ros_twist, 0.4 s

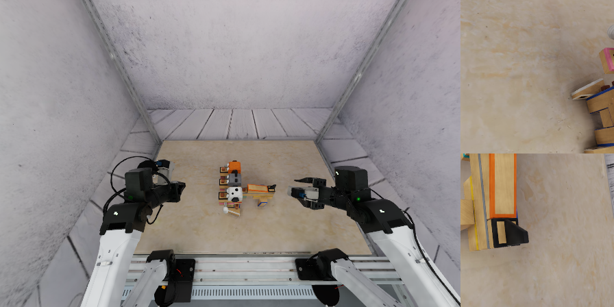R 235 -197 256, 58 49 -65, 78 -10 62, 55. L 250 254 252, 69 -34 -64, -16 -93 33, 16. Camera -43 62 784, 65 0 -76, 0 -100 0

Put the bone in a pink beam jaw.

right_twist: {linear: {x: 0.000, y: -0.001, z: -0.001}, angular: {x: 0.00, y: -0.01, z: 0.01}}
right_gripper: {position: 0.056}
left_twist: {linear: {x: -0.003, y: -0.001, z: 0.005}, angular: {x: -0.01, y: -0.01, z: 0.00}}
left_gripper: {position: 0.016}
